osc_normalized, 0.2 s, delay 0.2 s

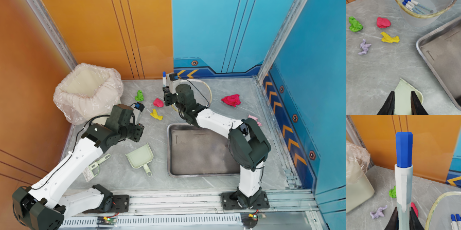R 473 31 237, 82 53 -24, 50 -85 -16, 14. L 274 143 217, 55 -31 -78, -50 -87 -1, 22. Camera -120 -8 912, 55 1 -84, -2 -100 -2

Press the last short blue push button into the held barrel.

[0.073, -0.143, -0.028, -0.119, 0.144, -0.043, 1.00, 0.000, -0.005, 0.003, -0.006, -0.005, 0.003, 0.52]
